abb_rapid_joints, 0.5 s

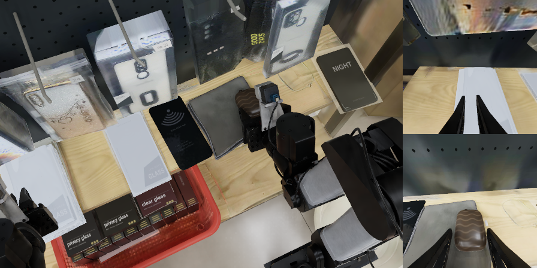R joints -3 95 8 62 1 1, 336 -263 41, 90 -7 -42, -8 -100 -1, 61. L joints -2 74 15 31 -5 -3, 339 240 85, 89 5 -46, 5 -100 -1, 21. Camera 51 -4 801, 34 -15 -93, -41 -91 0
T_ROB_R: MoveAbsJ [-3.4,95.3,8.2,61.9,1.1,0.5], vmax, fine, tool0;
T_ROB_R: g_MoveTo 61.4;
T_ROB_L: MoveAbsJ [-2.4,73.6,14.8,31.1,-4.8,-2.6], vmax, fine, tool0;
T_ROB_L: g_MoveTo 20.8;

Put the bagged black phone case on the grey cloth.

T_ROB_R: MoveAbsJ [-24.0,73.8,5.4,42.2,-16.7,-7.5], vmax, fine, tool0;
T_ROB_R: g_MoveTo 94.5;
T_ROB_L: MoveAbsJ [-25.4,75.7,21.6,21.4,-25.0,-15.2], vmax, fine, tool0;
T_ROB_L: g_MoveTo 40.4;
